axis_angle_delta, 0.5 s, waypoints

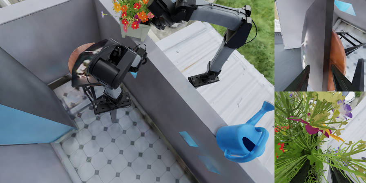R 325 17 245, 73 0 -68, -38 -83 -41, 43. L 226 250 47, 61 48 -63, -32 -58 -75, 55. Camera -199 342 769, 28 -23 -93, -30 -94 15

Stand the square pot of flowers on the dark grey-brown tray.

right position: 0.0 0.0 0.0; gripper: 4.4
left position: -1.4 -1.2 5.5; rotation: -0.85 -0.45 -0.27 4.2; gripper: 5.5
